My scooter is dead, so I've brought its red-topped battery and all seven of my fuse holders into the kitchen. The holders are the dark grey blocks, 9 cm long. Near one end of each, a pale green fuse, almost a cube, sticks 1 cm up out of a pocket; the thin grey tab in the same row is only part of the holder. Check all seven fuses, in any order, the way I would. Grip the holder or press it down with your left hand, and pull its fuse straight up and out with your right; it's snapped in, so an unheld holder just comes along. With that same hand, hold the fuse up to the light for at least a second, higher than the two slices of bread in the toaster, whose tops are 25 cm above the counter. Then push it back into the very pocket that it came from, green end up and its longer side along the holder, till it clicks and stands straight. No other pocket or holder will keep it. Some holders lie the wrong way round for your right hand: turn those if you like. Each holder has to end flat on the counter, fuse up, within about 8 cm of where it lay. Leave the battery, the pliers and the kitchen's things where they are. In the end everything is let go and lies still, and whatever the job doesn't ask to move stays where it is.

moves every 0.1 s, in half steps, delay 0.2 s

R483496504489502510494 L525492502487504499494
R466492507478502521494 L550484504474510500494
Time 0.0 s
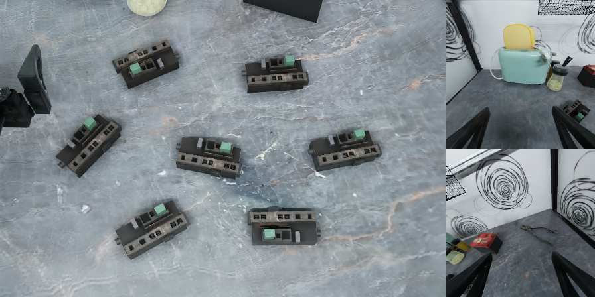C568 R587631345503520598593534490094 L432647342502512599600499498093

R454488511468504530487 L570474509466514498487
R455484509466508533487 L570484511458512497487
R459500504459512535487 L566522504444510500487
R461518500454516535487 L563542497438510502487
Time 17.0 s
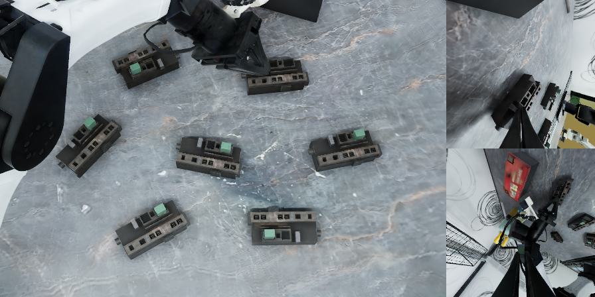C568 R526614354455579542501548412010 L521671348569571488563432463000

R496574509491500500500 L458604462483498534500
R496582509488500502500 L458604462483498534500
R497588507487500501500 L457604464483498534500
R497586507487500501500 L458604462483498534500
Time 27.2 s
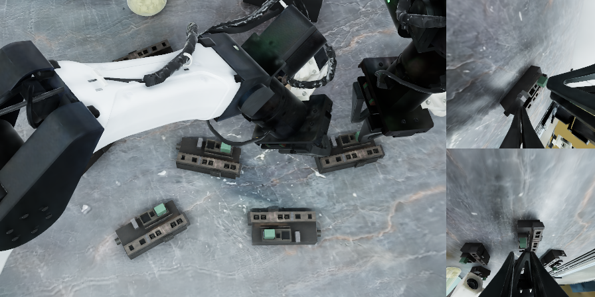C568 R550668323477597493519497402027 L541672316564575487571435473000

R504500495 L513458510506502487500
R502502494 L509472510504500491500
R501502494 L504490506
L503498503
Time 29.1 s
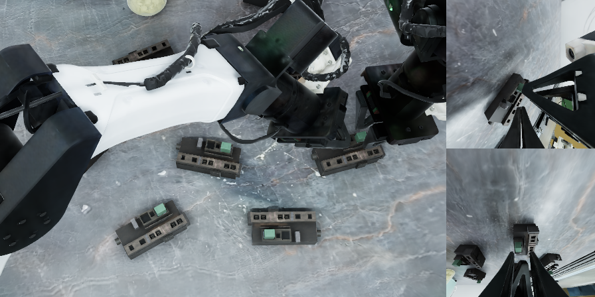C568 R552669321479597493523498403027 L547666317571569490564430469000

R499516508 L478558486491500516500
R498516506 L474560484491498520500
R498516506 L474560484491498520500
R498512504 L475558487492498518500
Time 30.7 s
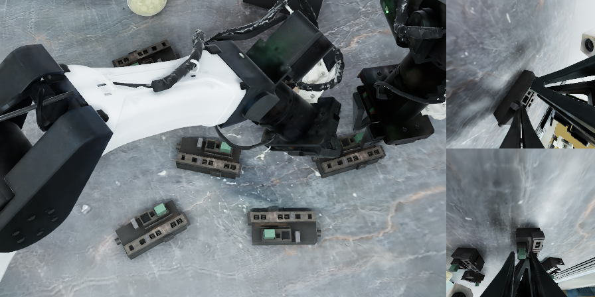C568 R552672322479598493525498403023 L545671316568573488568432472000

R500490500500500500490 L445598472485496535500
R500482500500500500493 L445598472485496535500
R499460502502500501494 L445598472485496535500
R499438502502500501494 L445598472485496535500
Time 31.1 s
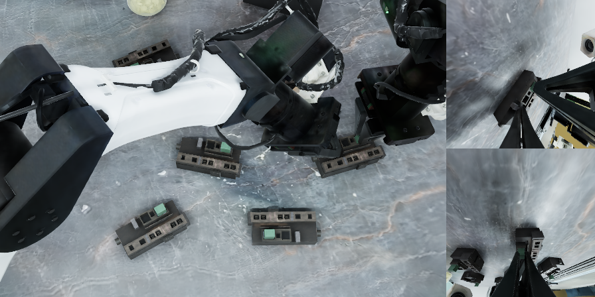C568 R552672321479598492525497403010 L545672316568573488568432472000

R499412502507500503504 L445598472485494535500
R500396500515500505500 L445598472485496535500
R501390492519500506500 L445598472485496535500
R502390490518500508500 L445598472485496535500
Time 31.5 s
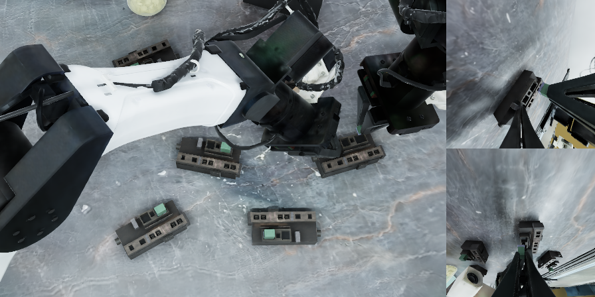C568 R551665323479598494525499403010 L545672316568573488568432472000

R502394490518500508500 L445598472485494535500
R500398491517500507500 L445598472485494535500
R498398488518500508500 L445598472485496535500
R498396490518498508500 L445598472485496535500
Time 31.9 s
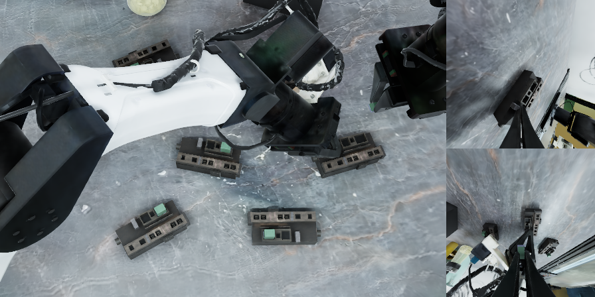C568 R552648324476597505524511404010 L545672316568573488568432472000

R500396489519498511500 L445598472484494537500
R500394491519498511500 L445598472485496535500
R498396488519500511500 L445598472485496535500
R497400488520498509500 L445598472485496535500
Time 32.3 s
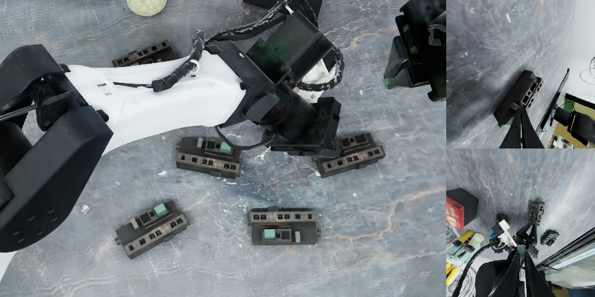C568 R552633325473595515524521405010 L545672316568573488568432472000

R497424488514498508500 L445598472484494537500
R498436488512498507500 L445598472485494535500
R498444490510498507500 L445598472485494535500
R497444492512498507500 L445598472485496535500
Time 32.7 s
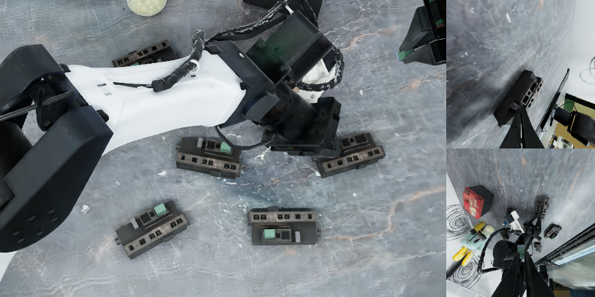C568 R552622325471593521523528407010 L545672316568573488568432472000

R496448494512498507500 L445598472485496535500
R496456494510500507500 L445598472484494537500
R499460493510500507500 L445598472485494535500
R498462495511500505500 L445598472485494535500
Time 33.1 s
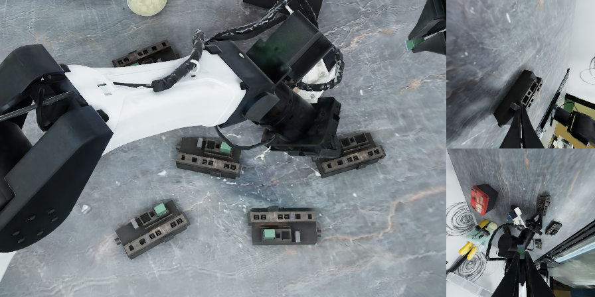C568 R552615325470592524523532408010 L545672316568573488568432472000

R498462495511498505500 L445598472485496535500
R495462496511498505500 L445598472484496537500
R495462496511498505500 L445598472485494535500
R497470497508498506500 L445598472485494535500
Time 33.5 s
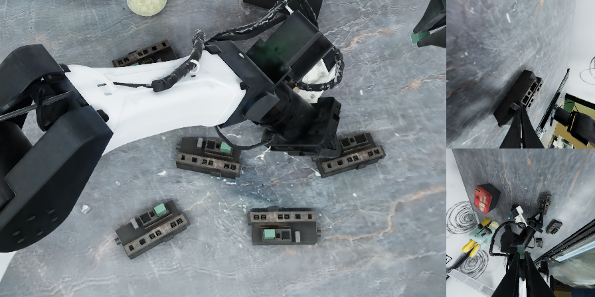C568 R552613324469592526523533408010 L545672316568573488568432472000

R497478497508498506500 L445598472484494537500
R497482497507500505500 L445598472487494536500
R496484498507498505500 L445598472485494535500
R494484498507498505500 L445598472484494537500
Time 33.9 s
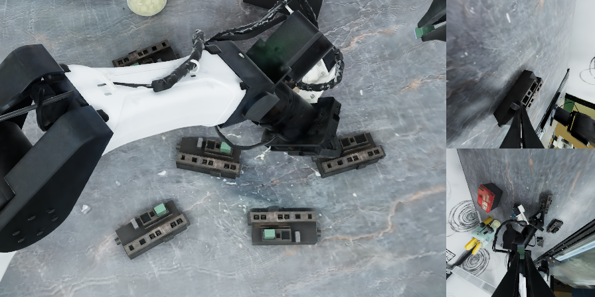C568 R552611324469591527523535409010 L545672316568573487568432472000

R494484498507498503500 L445598472484494537500
R496484498507500503500 L445598472485494535500
R498486499507500503500 L445598472487494536500
R497488501506500502500 L445598472484494537500
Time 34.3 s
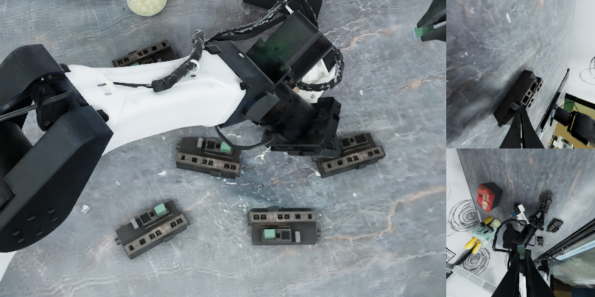C568 R552610324468591527523535409010 L545672316568573487568432472000

R497494503 L445598472484494537500
R499498506 L445598472484494537500
R500500504 L445598472484494537500
L445598472485496535500
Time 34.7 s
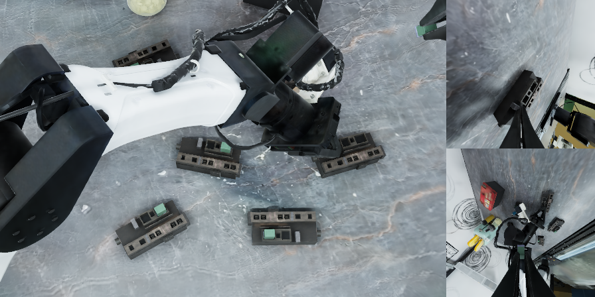C568 R551608324467590529522537410010 L545672316568573487568432472000

L445598472485494535500
L445598472487494536500
L445598472484494537500
L445598472484494537500
L445596472487494536500
L445598472487494536500
L445598472484494537500
R500532500489500500500 L445598472484494537500
R500562500478500499500 L445596472485494535500
R499588497470500498500 L445598472487494536500
R499606497464500497500 L445598472486494538500
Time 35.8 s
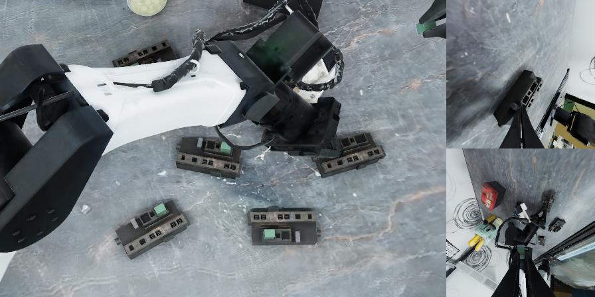C568 R551609324467590529522537410010 L545672316568573487568432472000

R499606497463498499500 L445598472484494537500
R499600497465498500500 L445598472485494535500
R500600496465498500500 L445598472484494537500
R500600491463496499500 L445598472486494538500
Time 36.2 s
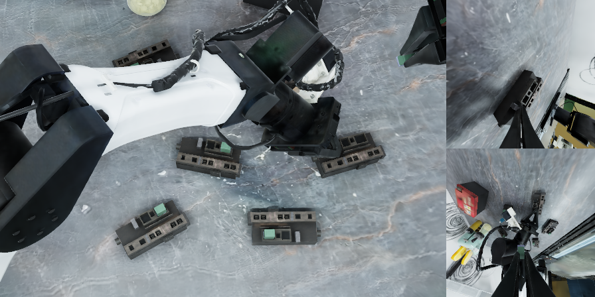C568 R551624323468594513522521405010 L545672316568572487568432472000

R500600489463496499500 L445596472487494536500
R501602487463496499500 L445598472484494537500
R502602486463496499500 L445598472484494537500
R500598485463496499500 L445598472484494537500
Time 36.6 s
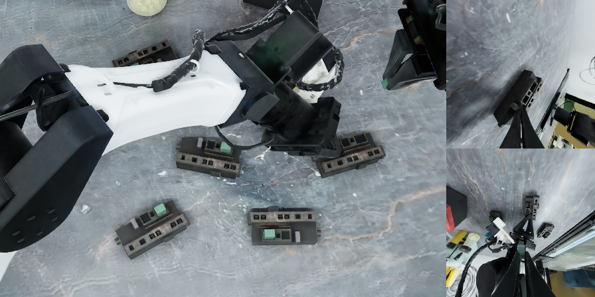C568 R551640324468595496523504403010 L545672316568572487568432472000

R501596483463496499500 L445598472486494538500
R502588481465496500500 L445598472486494538500
R502576479467496501500 L445598472485494535500
R503564477471496501500 L445598472484494537500
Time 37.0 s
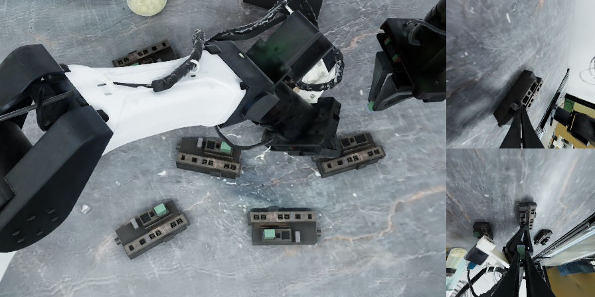C568 R551653324469593482525490404010 L545672316568572487568432472000

R501550477474496500500 L445598472484494537500
R502540475480498500500 L445598472484494537500
R502534475483498499500 L445598472484494537500
R503532473487500501500 L445598472486496538500
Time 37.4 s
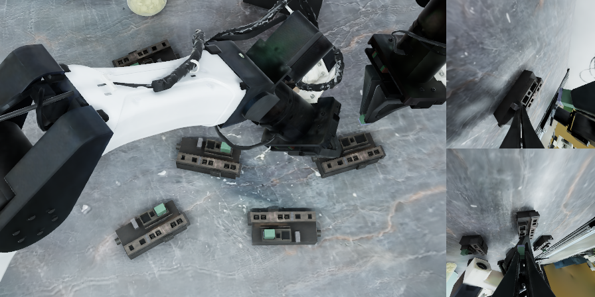C568 R551662324469591473526481405010 L545672316568572487568432472000

R503532473485500500500 L445596472487494536500
R502534470485500500500 L445598472485494535500
R502532475486500498500 L445598472484494537500
R503532473486500498500 L445598472484494537500
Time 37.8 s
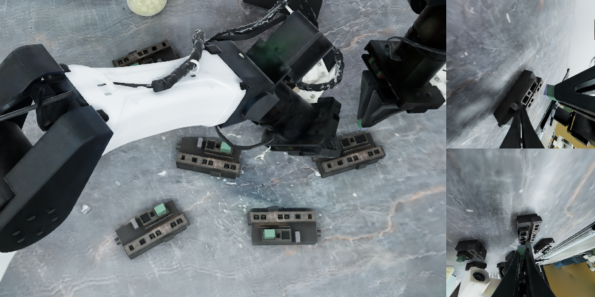C568 R551665324469591473527481406010 L545672316568572487568432472000

R503526473486500498500 L445598472486494538500
R504520471486500498500 L445598472486494538500
R504516471486500498500 L445598472485494535500
R505514469483500499500 L445598472484494537500
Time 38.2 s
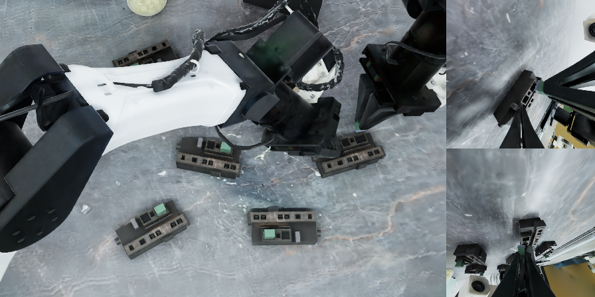C568 R551667324469591473527481405010 L545672316568572487568432472000

R503514468483500499500 L445598472484494537500
R503514468483500499500 L445596472487494536500
R502510470486500498500 L445598472486494538500
R503504477489500500500 L445598472484494537500
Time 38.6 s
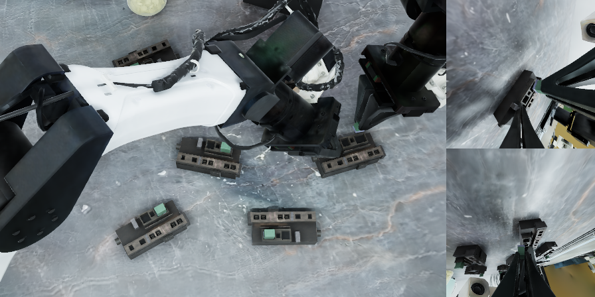C568 R551669323469591472527480406010 L545672316568572487568432472000

R502498486494500499500 L445598472484494537500
R501498492 L445598472484494537500
R500498496 L445598472484494537500
L445598472486494538500
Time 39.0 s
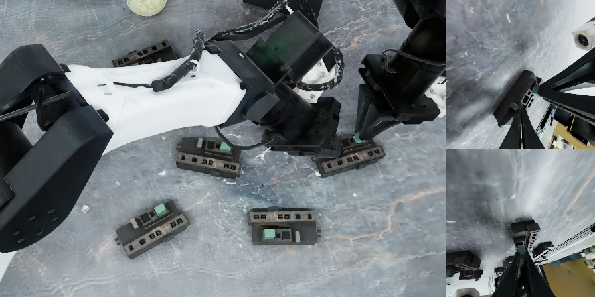C568 R551669321469590468527476407010 L545672316568572487568432472000

L445598472486494538500
L445598472486494538500
L445598472484494537500
R500502500 L445598472486494538500
R500506500 L445598472487494536500
R499508502 L445598472484494537500
R501508507 L445598472484494537500
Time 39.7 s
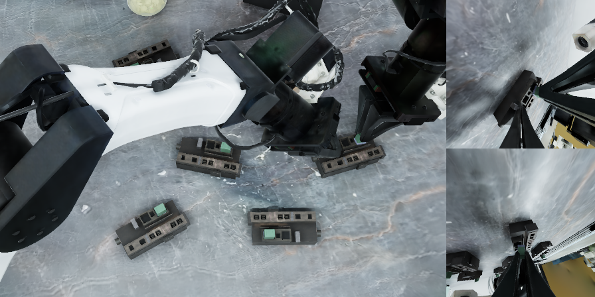C568 R551670320469589467526474407010 L545672316568572487568432472000

R505510518508500497500 L445598472486494538500
R510512526511498494500 L445598472486494538500
R514512532514498493500 L445598472487494536500
R515510535517500492500 L445598472484494537500
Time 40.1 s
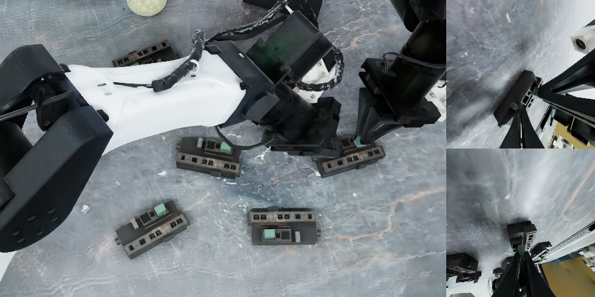C568 R551670320469589467526474407010 L545672316568572487568432472000

R514510539518500493500 L445598472484494537500
R514510543520500494500 L445598472486496538500
R516514555533500488500 L445596472486494538500
R520520565546502480500 L445598472484494537500
R518520558552502477500 L445598472485494535500
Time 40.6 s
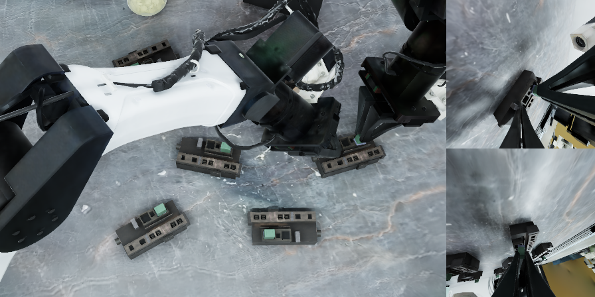C568 R551670321469590468526476407010 L545672316568572487568432472000

R518520549552504475500 L445596472486494538500
R513518536545502476500 L445598472484494537500
R512518527537502479500 L445598472484494537500
R511516520528502481500 L445598472486494538500
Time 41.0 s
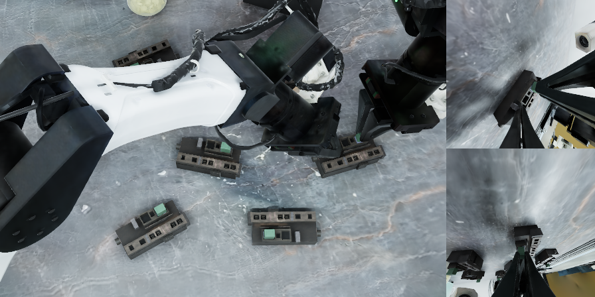C568 R552671321473594481525488404010 L545672316568572487568432472000

R510512517522502484500 L445598472486494538500
R510512513514502487500 L445598472484494537500
R508514508507502490500 L445598472484494537500
R506516501503500493500 L445596472486494538500
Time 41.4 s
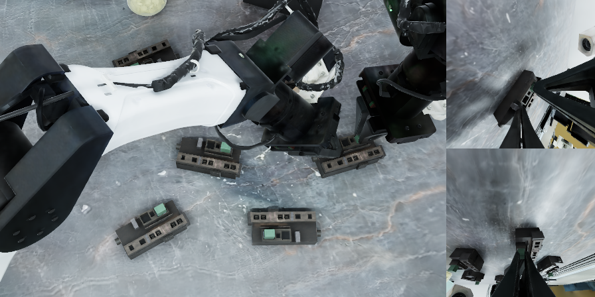C568 R552672321477597490525496403010 L545672316568572487568432472000

R504516495501498494500 L445598472486494538500
R505518489497498492500 L445598472486496538500
R505518489497498492500 L445598472484494537500
R505518489497498492500 L445596472484494537500
R505516489497498492500 L445598472484494537500
R505518489497498492500 L445598472486494538500
R505518489497498492500 L445598472486494538500
R505516489497498492500 L445598472484494537500
R505518489497498492500 L445598472484494537500
R505518489497498492500 L445598472486494538500
R505516489497498492500 L445598472486494538500
R503512493498498495518 L459572480489496526500
R502506496499500497518 L475546487495498517500
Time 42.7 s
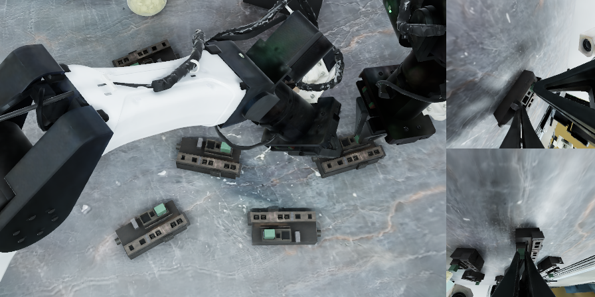C568 R552672321477597491525497403010 L545672316568572487568432472000

R499500502500500500512 L488524493499500508500
R498490510 L494496498500500504500
R498486510 L500468500502500501500
R500480511 L506440502502502494500
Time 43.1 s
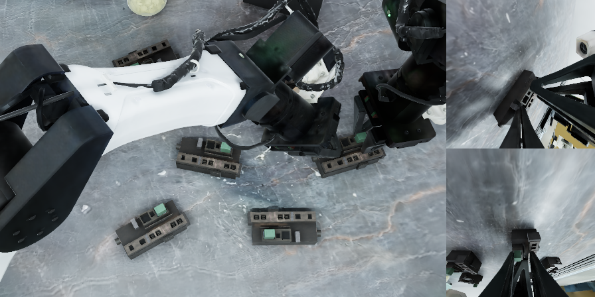C568 R552673320478597489525495403027 L545672316568572487567432471000

R499482513 L507442503
R499442517506500501500 L509400504505500493500
R499406517508500501500 L512356507506500492500
R498412519509500500500 L516360509507500488500
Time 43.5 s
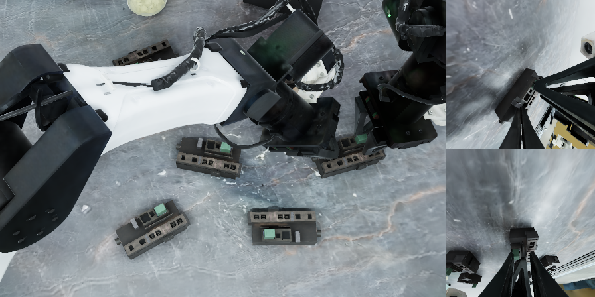C568 R552671319478597487525492403027 L544671315565575486570434473000

R485426509516486498500 L486370507507504483500
R474448495518474495500 L450398500504506486500
R475462498518474495500 L450426496500508489500
R467462505524468495500 L436438501498508488500
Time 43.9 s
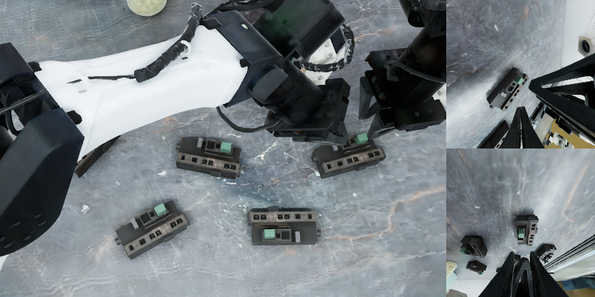C568 R551662320478597488527495404027 L544660316566574486569433471000

R463462515529466493500 L433442499497510486500
R452464516533458490500 L425444492496514483500
R445464517535454489500 L424440493497514481500
R443468521537454490500 L429442493498516480500
